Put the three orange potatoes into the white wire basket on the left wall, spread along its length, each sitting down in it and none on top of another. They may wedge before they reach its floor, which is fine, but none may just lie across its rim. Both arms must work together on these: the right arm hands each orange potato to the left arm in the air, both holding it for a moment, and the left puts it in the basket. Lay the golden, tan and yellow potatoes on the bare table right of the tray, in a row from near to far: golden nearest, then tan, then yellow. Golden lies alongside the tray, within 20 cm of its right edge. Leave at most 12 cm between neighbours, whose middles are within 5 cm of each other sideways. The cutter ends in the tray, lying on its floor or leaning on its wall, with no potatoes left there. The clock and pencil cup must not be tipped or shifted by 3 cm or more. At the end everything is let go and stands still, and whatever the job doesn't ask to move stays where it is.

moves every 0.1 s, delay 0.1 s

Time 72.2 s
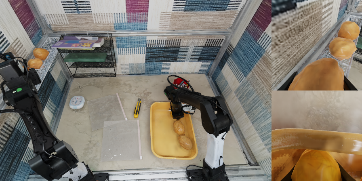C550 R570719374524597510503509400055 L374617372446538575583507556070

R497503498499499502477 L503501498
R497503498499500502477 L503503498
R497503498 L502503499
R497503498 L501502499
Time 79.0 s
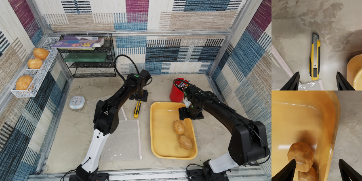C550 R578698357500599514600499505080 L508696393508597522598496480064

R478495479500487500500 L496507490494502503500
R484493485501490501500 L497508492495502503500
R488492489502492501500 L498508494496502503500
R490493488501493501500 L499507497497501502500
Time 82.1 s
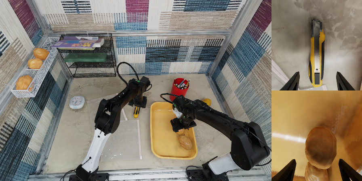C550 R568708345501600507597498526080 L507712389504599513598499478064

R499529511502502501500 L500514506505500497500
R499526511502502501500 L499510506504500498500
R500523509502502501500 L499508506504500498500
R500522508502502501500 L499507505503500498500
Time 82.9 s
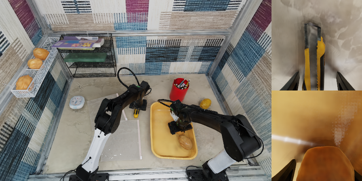C550 R566719348500600508597498525080 L508719391506598517598497478064

R503506501500501500460 L495500499
R503506501500501500460 L495500498
R503505500499501500469 L495500498
R503504500499501500473 L495499499
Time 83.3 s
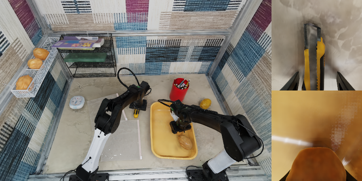C550 R567719349499600509597499524058 L508719391507598517597497478064

R502504500499500500474 L496499499
R502504500500500499474 L496499499
R502503500 L497499499500500501460
R502503500 L498499499500500501460
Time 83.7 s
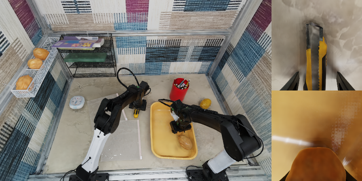C550 R567719349498600508597500524057 L507719391506598517597498478045

R502503500 L500499499500500500460
R502503500 L502499499500500500466
R502503500 L501499499500500500466
R502503500 L501499499500500500466
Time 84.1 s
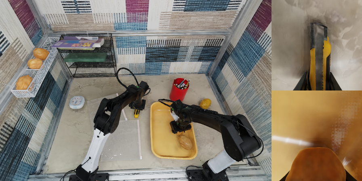C550 R567719349498600508597500524057 L506719391506598517598498478035

R502488500
R502473500
R502460500
R503447501
R505439501502498500490
R506445498
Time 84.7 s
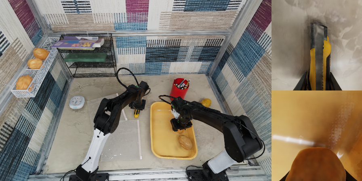C550 R567710350499600509597499523057 L506719391506598517598498478035

R515453494500494499490
R523460492499490499490
R535468492499485499490
R539471495501481500490
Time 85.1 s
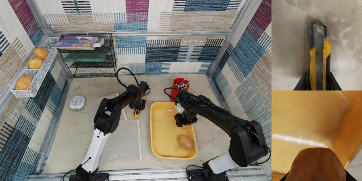C550 R574701351500600508596498526057 L506719391506598517598498478035

R535477496502480500490 L500484500
R528481496502479501490 L500469500
R522484495501480501490 L501457501
R522487495501481502490 L502446503
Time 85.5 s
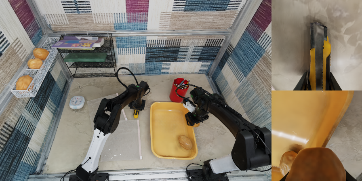C550 R587698351501600508592496539057 L505716389504599514598499478035

R523488495501482502490 L503441503503500498490
R522488495502483502490 L501445500
R525490495502483502490 L504449495
R528493495502483502490 L507454488
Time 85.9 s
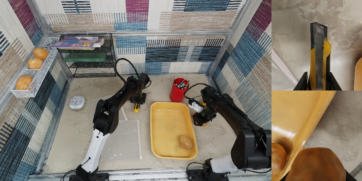C550 R597698352500600507587496549057 L506698391507598518598497478035

R519493495502486502490 L506470488
R519495496502486502490 L514483482499499500490
R522498498502486503490 L519493476
R530501499502486503490 L526492473499497500490
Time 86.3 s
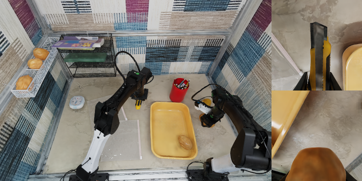C550 R607698350500600507583496556057 L510690387507598517597497478035

R536504500501486502490 L532487471502497498490
R533505501502485502490 L532483472504496497490
R531504503503485502490 L531481474505495497490
R524507506504486502490 L521484487505495497490
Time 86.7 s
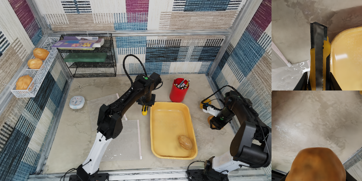C550 R621703348498600504579499561057 L521687376508598516597495478035

R518512508504487502490 L510491497504496498490
R508521509505490502490 L502494505504496499490
R501529508504492502490 L498494508504497500490
R496529506504494502490 L498494508504497500490
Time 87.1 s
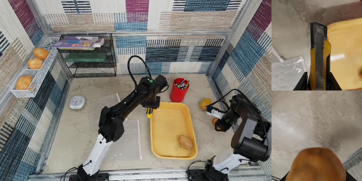C550 R627712349498600504575499567057 L524686372509598517598495479035

R496523509505496501490 L499494508504498499490
R498515511506497501490 L500495507503498499490
R498511511506497501490 L500495506503499499490
R497505510505497501490 L501495505
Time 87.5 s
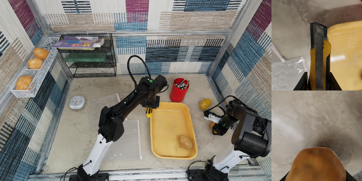C550 R627720349498600505573498568057 L523686373508598519598496480035

R495500507504498502490 L502496503
R495500506503498502524 L503496502
R495500506503498502524 L502497501
R495500506503498502520 L502498501
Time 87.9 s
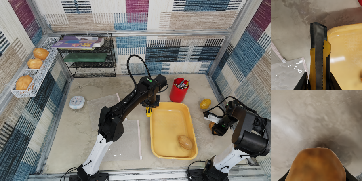C550 R628721350498600506573497568080 L523685374508597521598496481035

R494497505502498502500
R494497503502498503500
R494497503502498503500 L500502499
R494497503502498503500 L500502499
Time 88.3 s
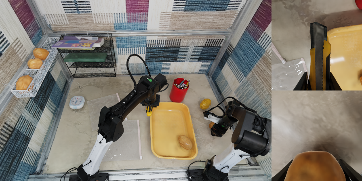C550 R628721350498600506573497568080 L524684375509597521598495481035

R494497503502499503500 L500502499
R494482503502499503500 L500502499
R494467503502499503500 L500502499
R494453504502499502500 L500502499
R493441503 L500502499
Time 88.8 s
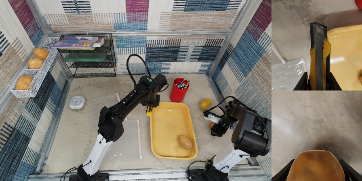C550 R628718350498600506573497569080 L524684375509597521598495481035

R490438498 L500502499
R487449493499498502500 L500502499
R478459486496498501500 L500502499
R470466482495497500500 L500502499
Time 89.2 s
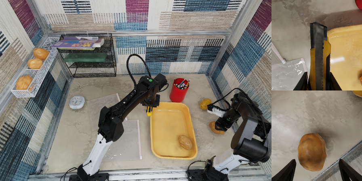C550 R628704352499600509572494569080 L524684375509597521598495481035

R460474477494496498500 L500502499
R458480475494496496500 L500502499
R457488471492496494500 L500502500
R457494467491497494500 L499502500
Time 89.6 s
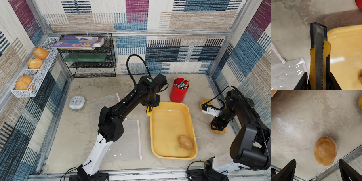C550 R615699348501600505567495574080 L524684375509597521598495481035

R459495468491498493500
R461493468492499492500 L500502499
R462493469492500492500
R463493469492500492500
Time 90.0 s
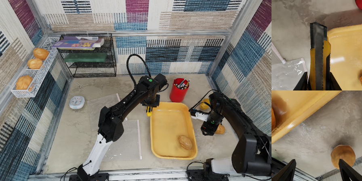C550 R600700341507600498560497580080 L524684374509597521598495481035

R464494468492500491500
R465493468493500491500
R479493474495503493500
R483493476495503493500
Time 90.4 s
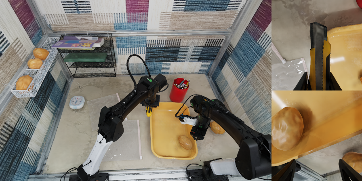C550 R586700334513599493554499584080 L523685374509597521598496481035

R485493477495503493500
R482494477495501493500
R488494481496501494500
R493493485496502495500
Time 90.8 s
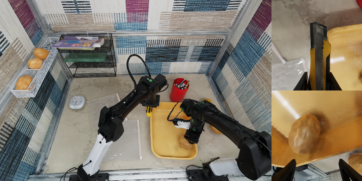C550 R580700330518598489555499584080 L523685374509597521598496481035

R494492486497502495500
R492492487497500495500
R492490488497500496500
R494489490498500496500
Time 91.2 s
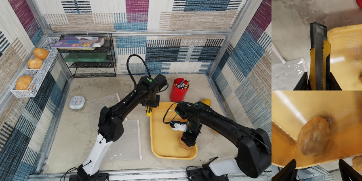C550 R577701327521597487555500584080 L523685374509597521598495481035

R495489491498500497500
R494489491498500497500
R494489491498500497500
R496489493
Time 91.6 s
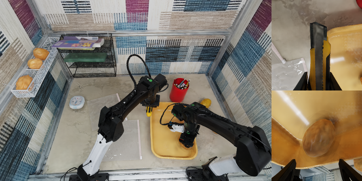C550 R575701326523596486554500584080 L523685374509597521598495481035

R498489494
R500489494
R501489494
R501489495
